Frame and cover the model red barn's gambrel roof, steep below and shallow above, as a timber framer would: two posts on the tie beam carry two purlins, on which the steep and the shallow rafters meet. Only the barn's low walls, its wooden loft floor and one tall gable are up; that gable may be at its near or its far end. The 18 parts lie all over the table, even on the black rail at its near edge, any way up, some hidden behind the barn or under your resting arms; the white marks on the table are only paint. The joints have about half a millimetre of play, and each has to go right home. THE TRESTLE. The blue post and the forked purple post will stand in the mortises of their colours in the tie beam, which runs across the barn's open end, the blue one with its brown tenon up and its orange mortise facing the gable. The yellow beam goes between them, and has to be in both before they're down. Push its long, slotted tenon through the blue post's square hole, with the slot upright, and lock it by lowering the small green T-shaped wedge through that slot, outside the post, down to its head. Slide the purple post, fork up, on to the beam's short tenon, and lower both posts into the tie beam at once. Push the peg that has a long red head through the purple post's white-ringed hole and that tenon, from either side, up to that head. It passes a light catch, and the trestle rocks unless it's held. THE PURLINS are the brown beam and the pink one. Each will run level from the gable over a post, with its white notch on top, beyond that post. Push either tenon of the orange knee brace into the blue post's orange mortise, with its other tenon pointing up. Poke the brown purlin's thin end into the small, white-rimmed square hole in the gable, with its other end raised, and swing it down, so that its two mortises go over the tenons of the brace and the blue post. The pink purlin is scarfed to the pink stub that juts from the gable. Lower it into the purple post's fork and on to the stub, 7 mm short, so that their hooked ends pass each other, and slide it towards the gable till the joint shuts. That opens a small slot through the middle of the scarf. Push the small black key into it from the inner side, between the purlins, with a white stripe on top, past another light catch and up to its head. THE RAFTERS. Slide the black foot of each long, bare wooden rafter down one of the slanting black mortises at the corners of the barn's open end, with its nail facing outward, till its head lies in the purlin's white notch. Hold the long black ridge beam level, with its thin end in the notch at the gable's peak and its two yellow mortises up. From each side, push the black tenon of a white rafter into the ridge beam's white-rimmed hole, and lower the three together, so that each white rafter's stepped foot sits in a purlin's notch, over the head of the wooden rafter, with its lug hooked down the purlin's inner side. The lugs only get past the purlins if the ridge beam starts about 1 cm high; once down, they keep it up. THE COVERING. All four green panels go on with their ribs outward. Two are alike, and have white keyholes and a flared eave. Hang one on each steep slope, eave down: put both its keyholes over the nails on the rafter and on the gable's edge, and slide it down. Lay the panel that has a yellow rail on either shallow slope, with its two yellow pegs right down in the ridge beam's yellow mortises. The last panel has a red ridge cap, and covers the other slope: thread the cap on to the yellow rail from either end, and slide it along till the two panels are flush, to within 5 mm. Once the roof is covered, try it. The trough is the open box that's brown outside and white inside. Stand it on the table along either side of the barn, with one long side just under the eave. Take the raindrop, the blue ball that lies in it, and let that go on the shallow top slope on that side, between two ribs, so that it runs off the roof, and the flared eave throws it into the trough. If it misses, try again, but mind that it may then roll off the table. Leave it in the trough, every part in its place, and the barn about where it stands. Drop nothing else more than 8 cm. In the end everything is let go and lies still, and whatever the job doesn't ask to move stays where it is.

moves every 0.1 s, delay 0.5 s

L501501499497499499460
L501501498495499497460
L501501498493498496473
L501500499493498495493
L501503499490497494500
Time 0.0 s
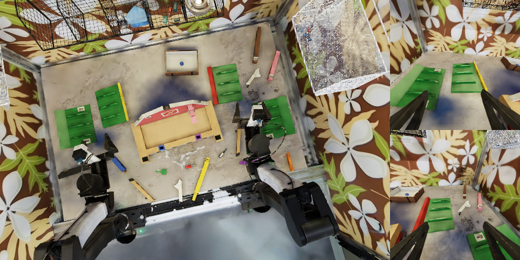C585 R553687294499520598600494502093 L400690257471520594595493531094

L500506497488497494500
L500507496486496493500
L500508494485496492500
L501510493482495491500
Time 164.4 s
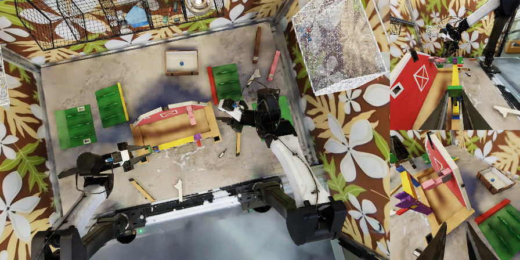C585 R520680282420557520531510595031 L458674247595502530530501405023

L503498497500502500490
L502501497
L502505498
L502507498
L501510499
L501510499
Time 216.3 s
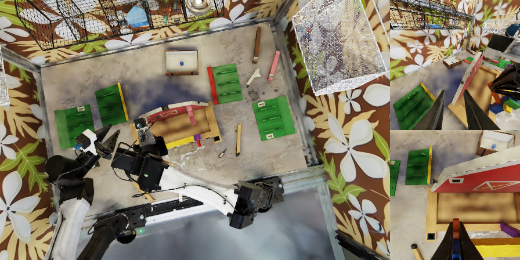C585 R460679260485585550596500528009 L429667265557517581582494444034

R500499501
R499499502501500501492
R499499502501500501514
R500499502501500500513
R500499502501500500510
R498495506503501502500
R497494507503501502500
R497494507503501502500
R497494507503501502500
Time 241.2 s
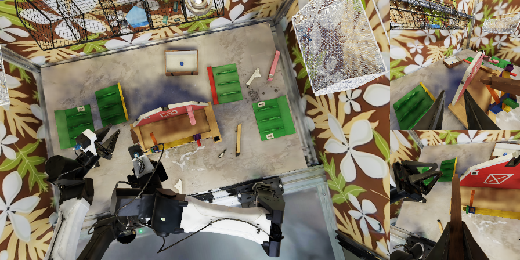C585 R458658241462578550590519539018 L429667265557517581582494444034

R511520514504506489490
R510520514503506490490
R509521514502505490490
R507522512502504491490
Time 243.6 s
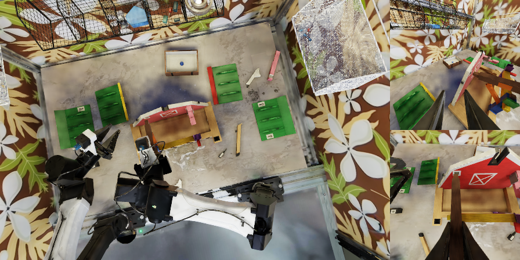C585 R463669248481578560596502528018 L429667265557517581582494444034

hold
hold
hold
hold
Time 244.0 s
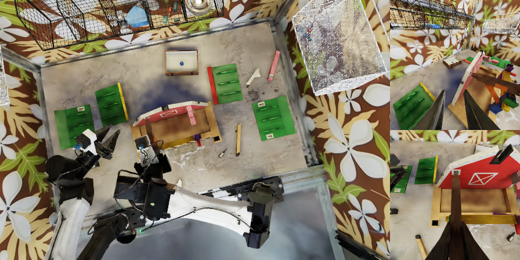C585 R463670249482578561596500528018 L429667265557517581582494444034

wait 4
R501499500
R500498502
R500499503
R499499504
R497499504
R496499503
R494499503
R494499504
R494500503
R494501502
R494501502
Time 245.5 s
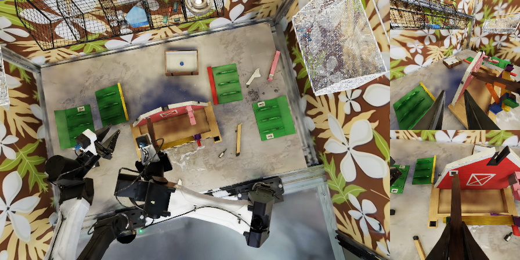C585 R464670250484578561596498528018 L429667265557517581582494444034

R494501502
R494501502
R494501502
R494501502
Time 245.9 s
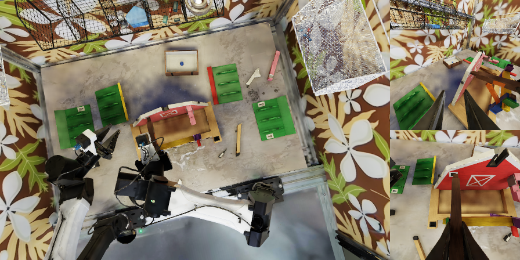C585 R464670251484578560596498528018 L429667265557517581582494444034

R494501502
R494500502
R494500502
R495500502
R496500502
R496500502
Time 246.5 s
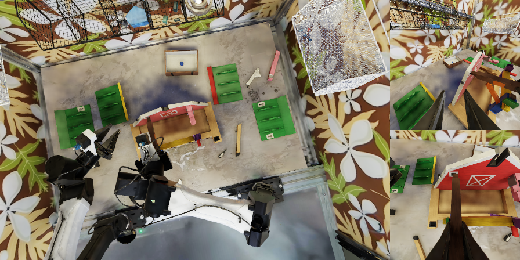C585 R464670251483578560596498528018 L429667265557517581582494444034

R496500502
R500500500500500500490
hold
hold
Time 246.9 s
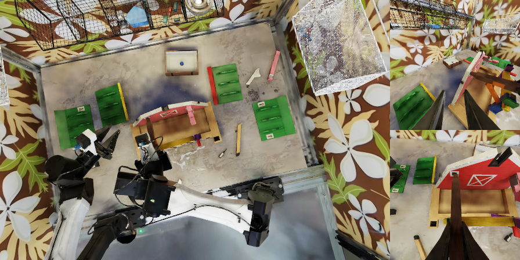C585 R463670251483579560596499529018 L429667265557517581582494444034

hold
R500499496
R499499494501500501490
R499498491
R499497489502500502490
R500498491
R502498491
R506500493
R509501493
R509501497501501497490
R509502500501501497490
R509502500501501497490
R509502500501501497490
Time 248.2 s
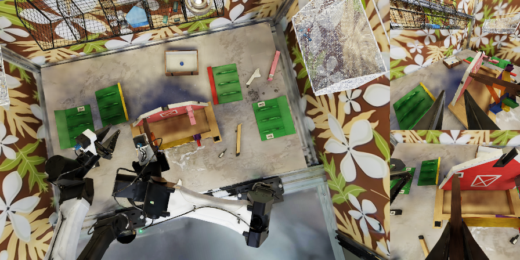C585 R461669250480577560596503529018 L429667265557517581582494444034

R509502499501501497490
R509502499501501497490
R509502499501501497490
R508501500
R506498499
R505497499
R505497499
R505497499
R504497499
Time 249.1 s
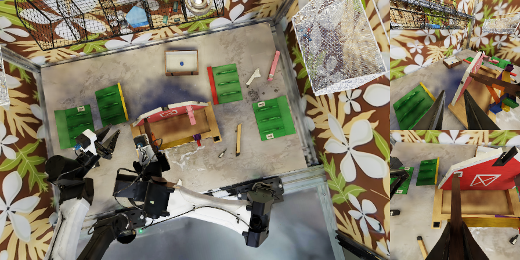C585 R461670250481577561596501529018 L429667265557517581582494444034

R502497498
R500497498
R499498498
R498499498
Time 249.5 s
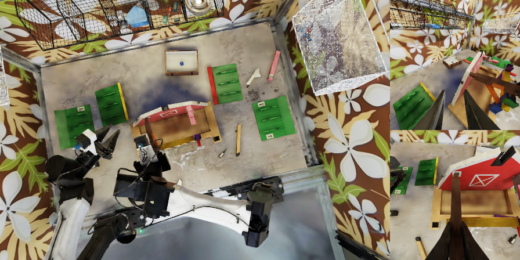C585 R462670250482577561596500528018 L429667265557517581582494444034

R498500498
R498500499
R498500499
R498500499
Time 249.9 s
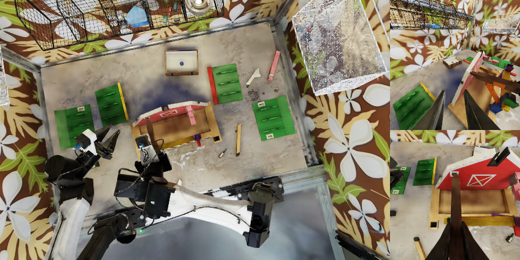C585 R463670250483577562596499527018 L429667265557517581582494444034

R498500499
R498500499
R498500499
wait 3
R498499499
R497499499499499501490
R496499501
R496499503
R497499505
R497498507
R497499507
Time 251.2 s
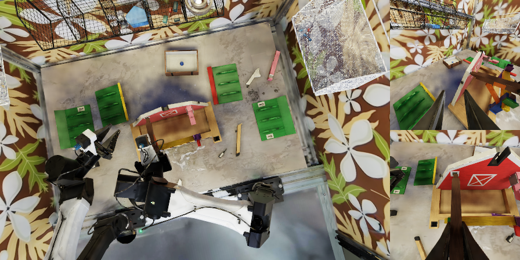C585 R463670250482577561596500528018 L429667265557517581582494444034

R497499506
R498499505
R498499505
R498499505
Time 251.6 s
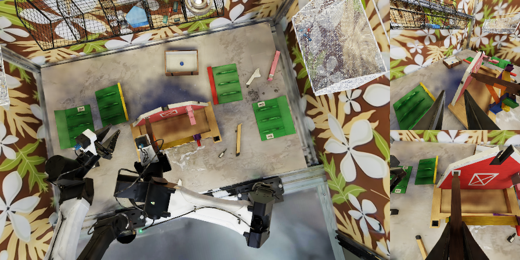C585 R462670249482578560596501529018 L429667265557517581582494444034

R498499505
R499499504
R499502503
R499502502
R499502502
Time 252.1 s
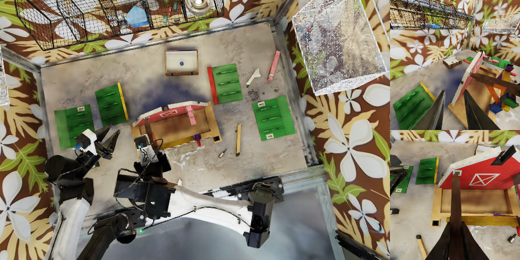C585 R462670249481578560596501529018 L429667265557517581582494444034

R499503502
R499503502
R499503502
R500503502
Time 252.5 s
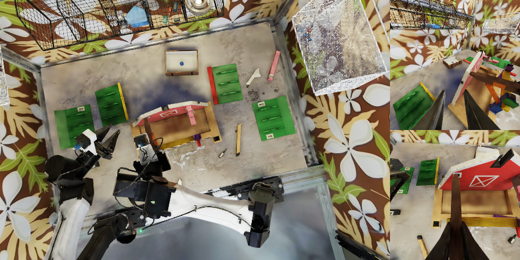C585 R462669250480577560596502529018 L429667265557517581582494444034

R500503502
R500503502
R500503502
R500503502
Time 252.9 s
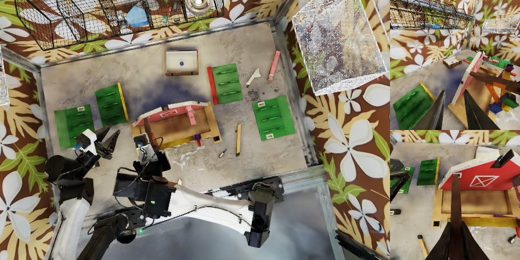C585 R462669250480578560596502529018 L429667265557517581582494444034

R500503501
R500502501
R500502501
R500501501
hold
R500500500
hold
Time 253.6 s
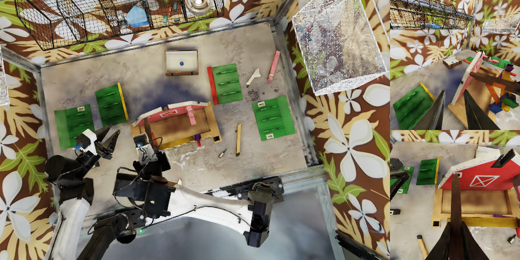C585 R462669250481578560596501529018 L429667265557517581582494444034

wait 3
R502499496
R503499493
R505499491
R506499489501501499490
R507499491
R507497491
R507498491
R507498491
R507499494
R506499497
